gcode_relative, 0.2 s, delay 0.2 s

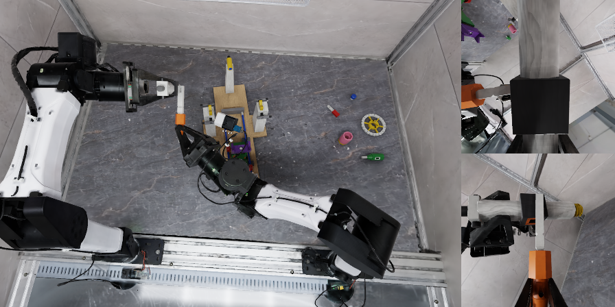R 287 145 251, 68 72 13, 43 -25 -87, 15. L 350 174 331, 20 -95 -25, 83 3 56, 28. Camera 23 20 829, 34 1 -94, 6 -100 1

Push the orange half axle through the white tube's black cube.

T1 G91 G1 X-0.7 Y4.1 Z-2.9 A0.4 B-0.7 C0.9 S0.0
T2 G91 G1 X0.1 Y0.4 Z-0.3 A0.0 B0.0 C0.0 S13.6
